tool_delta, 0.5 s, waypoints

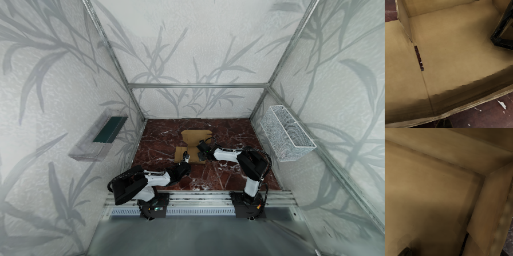R 92 859 429, -11 89 45, 95 -5 32, 66. L -46 842 343, 28 64 72, 93 -1 -36, 0. Camera 878, 0 77 64, 100 1 0

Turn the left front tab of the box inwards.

R491501507499497499501 L509500505502502501500
